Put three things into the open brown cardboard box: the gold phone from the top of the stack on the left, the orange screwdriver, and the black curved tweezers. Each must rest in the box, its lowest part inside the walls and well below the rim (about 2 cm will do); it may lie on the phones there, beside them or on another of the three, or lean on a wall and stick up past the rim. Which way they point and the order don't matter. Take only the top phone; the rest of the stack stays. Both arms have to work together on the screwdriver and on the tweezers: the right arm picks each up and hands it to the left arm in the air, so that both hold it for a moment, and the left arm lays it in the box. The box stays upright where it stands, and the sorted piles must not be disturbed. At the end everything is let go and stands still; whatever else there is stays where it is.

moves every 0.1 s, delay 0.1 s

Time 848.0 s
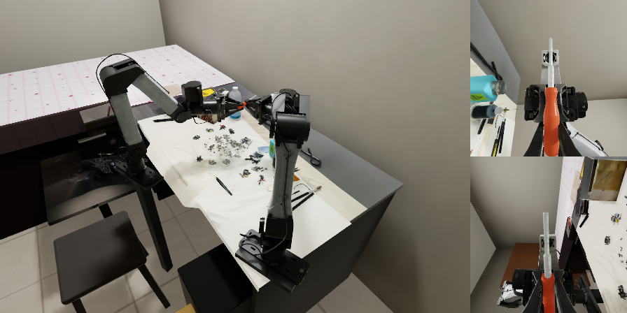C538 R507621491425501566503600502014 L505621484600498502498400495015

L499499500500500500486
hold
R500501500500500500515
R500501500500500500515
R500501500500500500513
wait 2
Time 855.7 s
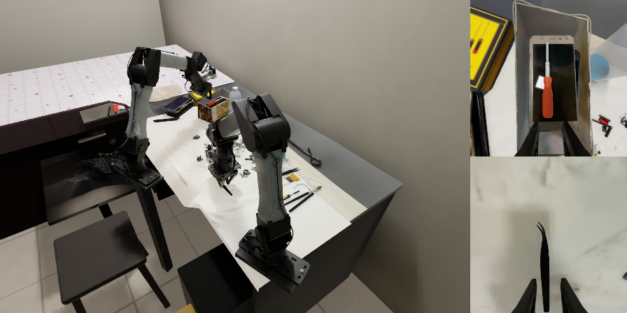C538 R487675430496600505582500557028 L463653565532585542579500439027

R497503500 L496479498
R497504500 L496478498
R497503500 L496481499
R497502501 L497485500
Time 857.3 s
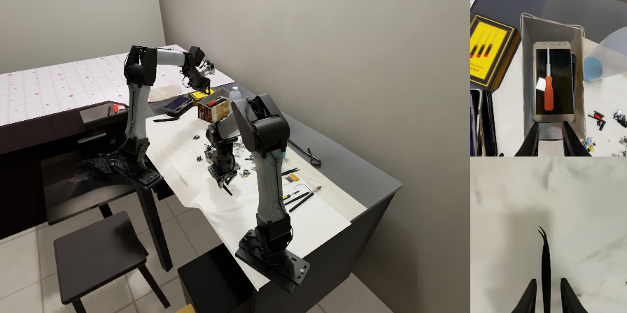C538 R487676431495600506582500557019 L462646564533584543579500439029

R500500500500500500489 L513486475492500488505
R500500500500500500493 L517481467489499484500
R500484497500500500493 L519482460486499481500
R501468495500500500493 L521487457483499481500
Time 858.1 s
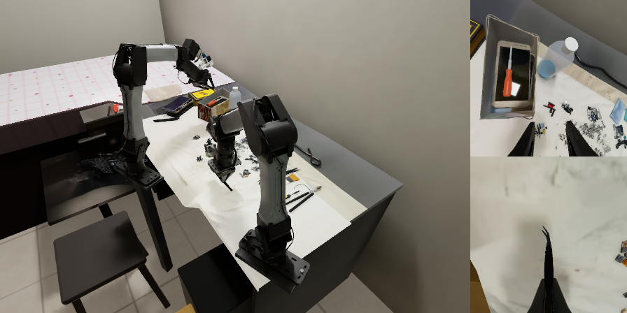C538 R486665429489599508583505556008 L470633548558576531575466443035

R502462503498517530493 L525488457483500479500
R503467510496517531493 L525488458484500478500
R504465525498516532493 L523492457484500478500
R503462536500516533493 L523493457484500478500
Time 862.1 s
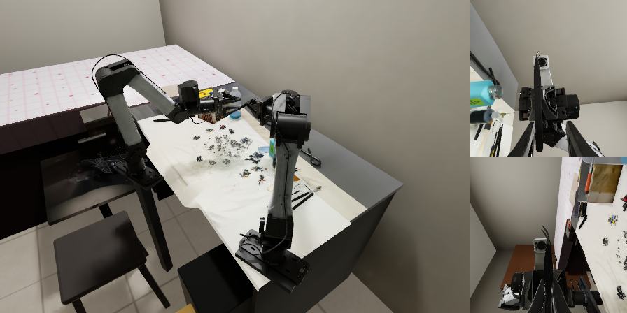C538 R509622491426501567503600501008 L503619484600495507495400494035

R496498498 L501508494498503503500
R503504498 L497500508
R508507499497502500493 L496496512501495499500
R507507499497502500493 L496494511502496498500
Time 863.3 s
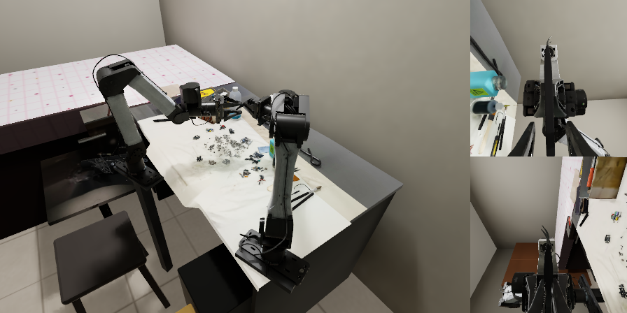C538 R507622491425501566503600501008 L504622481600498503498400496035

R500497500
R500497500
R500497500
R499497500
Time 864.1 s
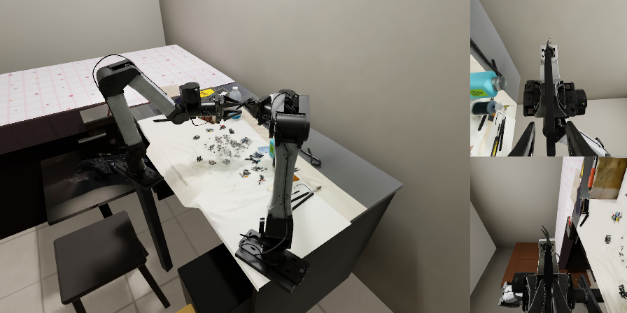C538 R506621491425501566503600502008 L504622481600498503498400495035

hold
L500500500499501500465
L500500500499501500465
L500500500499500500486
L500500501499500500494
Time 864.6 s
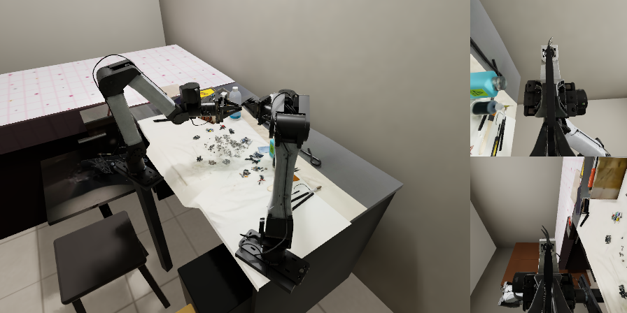C538 R506621491425501566503600502008 L504622481600498503498400495008

L500500501499500500494
L500500500500500500494
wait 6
R501500500500500500533
R500500500500500500533
R500500500500500500524
hold
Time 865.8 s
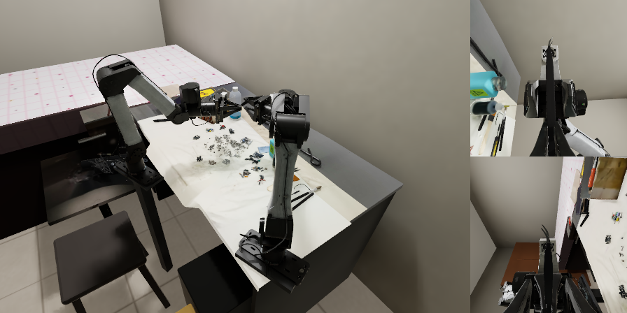C538 R506621491425501566503600502039 L504622481600498503498400495008

hold
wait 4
R504500497 L488500511
R508500494 L475500523
R514500490 L469500531502501504494
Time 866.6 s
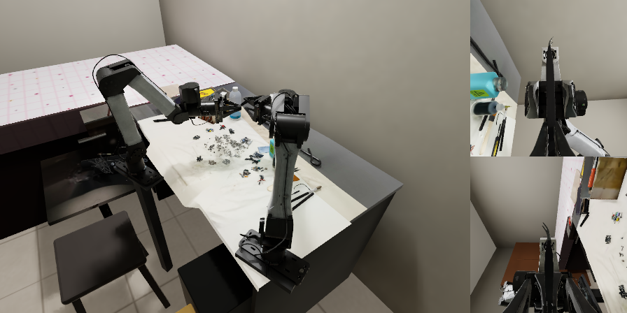C538 R507621491425501566503600502039 L502622484600498504498400495008

R520500486 L470498529505503507494
R522499483 L478501520507506511494
R520498481 L485503516507507514494
R518498481502497500500 L490505516508507516494
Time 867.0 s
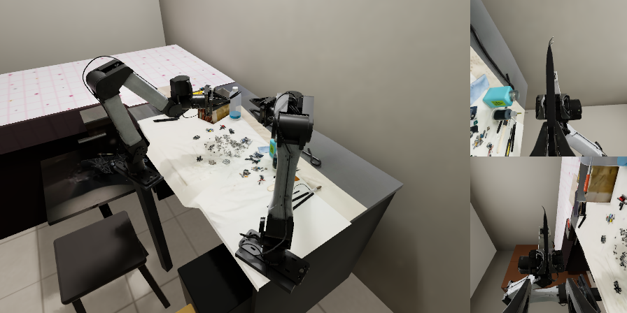C538 R514621487426502568503600501039 L491621497600505507505401490008

R517498480502497500500 L490507517507506517494
R515499482502497500500 L489509519507505517494
R512499484 L488510519507505517494
R507498487 L488510519507505518494
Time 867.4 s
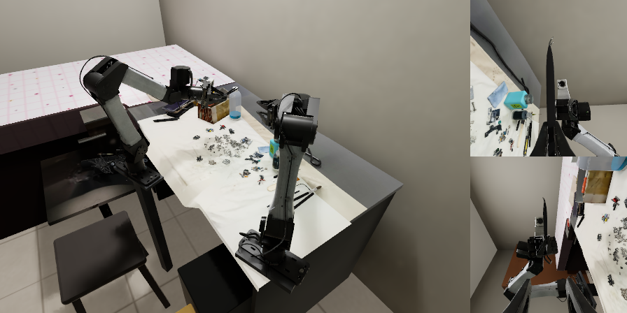C538 R519621483426501568503600502039 L488621505598516507517403481008

R504498490 L488511520507505518494
R502499492 L488515521506505519494
R501499494 L487518522505504520494
R501500494 L485518524506504521494
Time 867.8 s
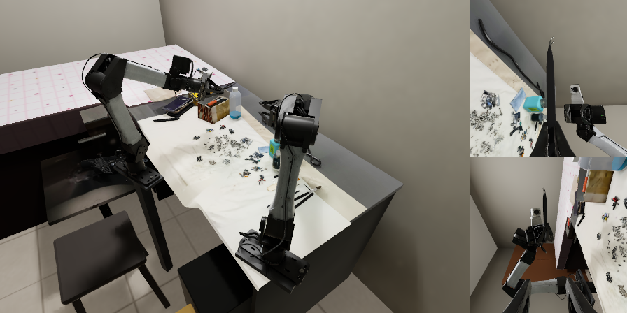C538 R520621482426500567503600503039 L485621514595530509531409471008

R501500495 L484516526507504522494
R501500495 L481518532509503524494
R501500496 L479521536510503527494
R500500498 L477526539510503529494
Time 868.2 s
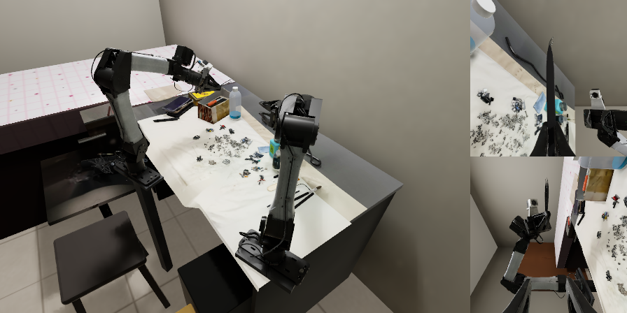C538 R521621481425500566503600503039 L481622526588545512546420461008

L476529540511503531494
L475534540512503532494
L475536540512502533494
L476540541513502533494
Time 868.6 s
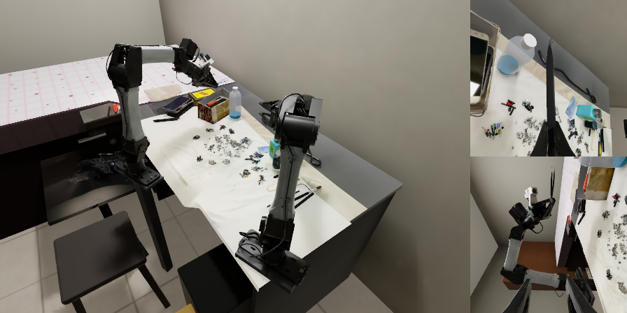C538 R521621480425500566503600503039 L476628543572567521566445448007

L477542544513502533494
L481542540513501533494
L485541537514501532494
L491543530513501530494
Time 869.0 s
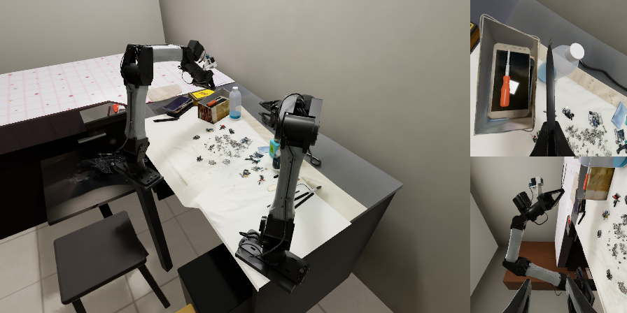C538 R521621480425500566503600503039 L471638556553579531577471442007

L496546527512501527494
L502550521508501519494
L502552517505500511494
L501541512503500506494
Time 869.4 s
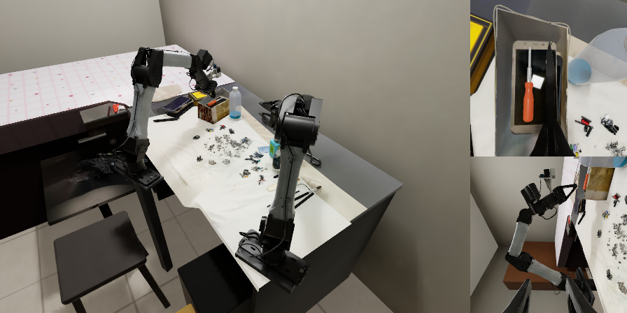C538 R521621480425500566503600503039 L470652563534586539579496439007

L501533505502500503494
L502522503
L501516501
L501512500
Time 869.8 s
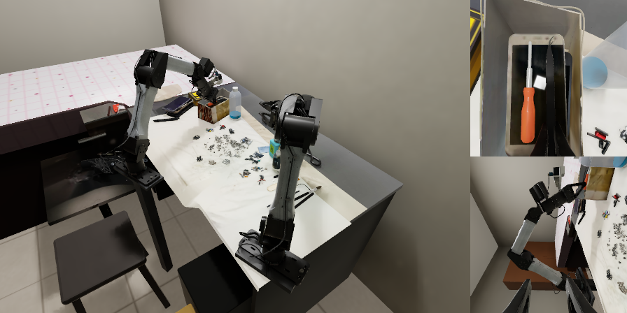C538 R521621480425500566503600503039 L471660565532585541579499439007

L501512498
L500513497497500502494
L500513496497500503494
L499513496496500503494
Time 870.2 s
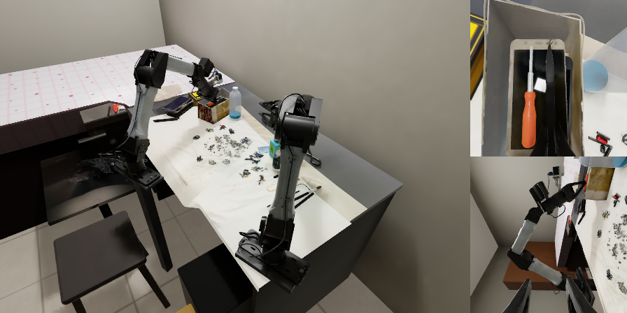C538 R521621480425500566503600503039 L471660566533584543579500439007

L499513496496500503494
L499511496497500502494
L499506497
L500501498
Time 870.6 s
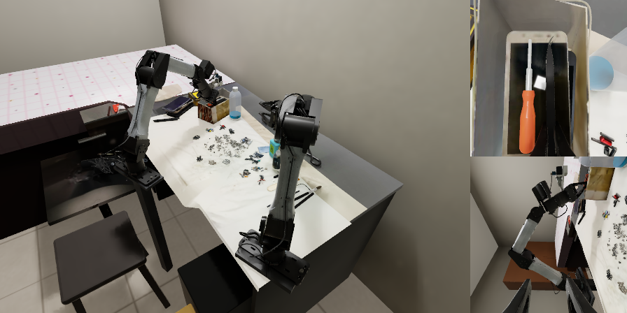C538 R521621480425500566503600503039 L471663566531585541580500440007

L500501498
L500501498
L499501498
L500501498
L500501498
L500501498
L500501498
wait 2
L500501498499500500516
L500501499499500500516
L500500499499500500513
L501498503
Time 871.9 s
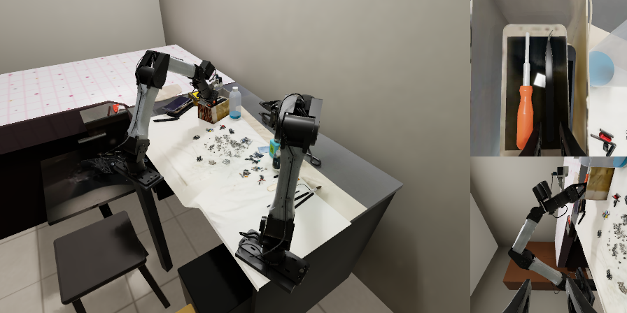C538 R521621480425500566503600503039 L470664564530587539580500439022

L502496505
L502495505
L501496505
L501497504
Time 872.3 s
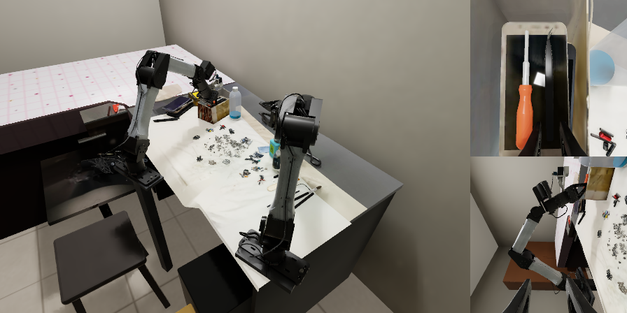C538 R521621480425500566503600503039 L470664564530587539580500439022

L498483500
L495469495
L487450484
L479433474
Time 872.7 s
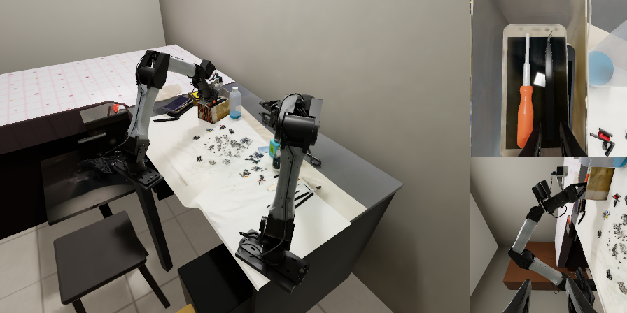C538 R521621480425500566503600503039 L470662564530587538580500439022

L477427470
L477435469
L480460474
L482480479497500502500
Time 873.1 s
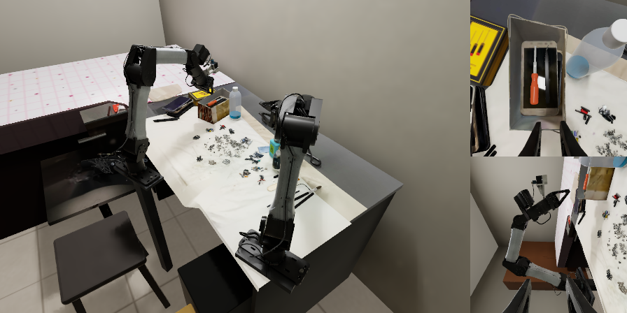C538 R521621480425500566503600503039 L466640557532585543579500439022

L486492485497500502500
L490494490
L491492493
L492491494
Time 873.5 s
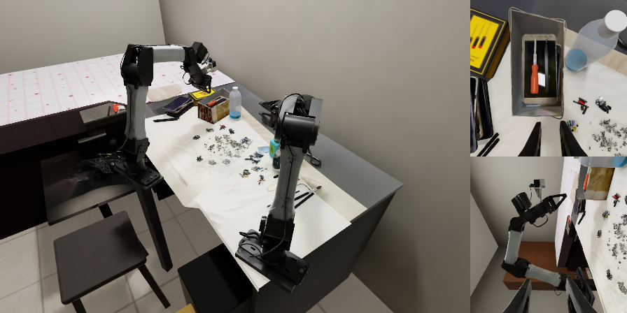C538 R521621480425500566503600503039 L464640555530586540580500439022

L492491494
L493491494
L494492494
L496497495
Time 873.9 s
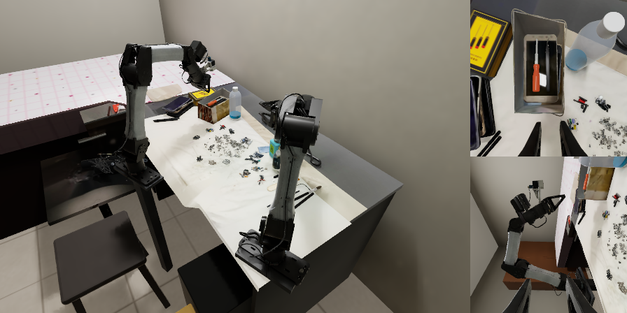C538 R521621480425500566503600503039 L463637554531586541580501440022

L498502497
L499505498
L500503500
L501503500
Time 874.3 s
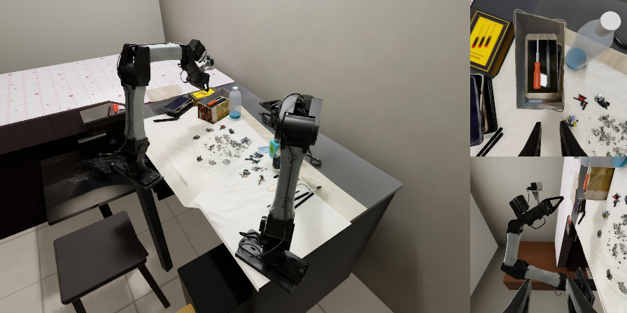C538 R521621480425500566503600503039 L462637553530586541580501439022

L501502500
L501502501
L501502501
hold
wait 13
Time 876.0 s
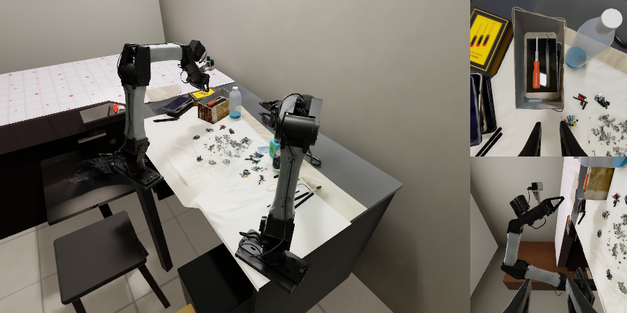C538 R521621480425500566503600503039 L462638553530586540579500439022

hold
hold
hold
hold
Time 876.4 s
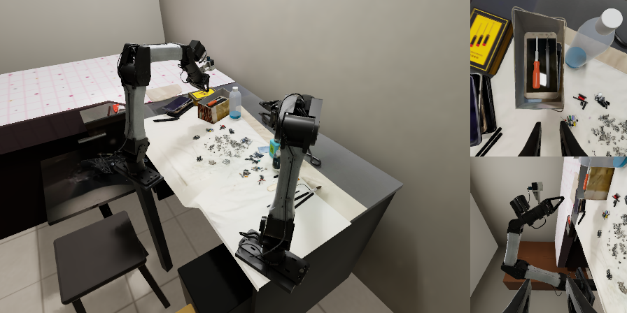C538 R521621480425500566503600503039 L462638553530586540579500439022

done
